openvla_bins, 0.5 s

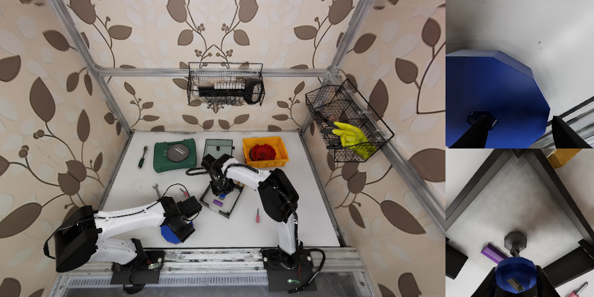R -1 213 884, 1 62 78, 95 -25 19, 41. L -174 355 798, 1 62 78, 74 53 -43, 68. Camera 885, 0 -63 -78

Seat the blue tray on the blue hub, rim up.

128 128 128 128 128 128 81 128 129 130 128 128 128 186
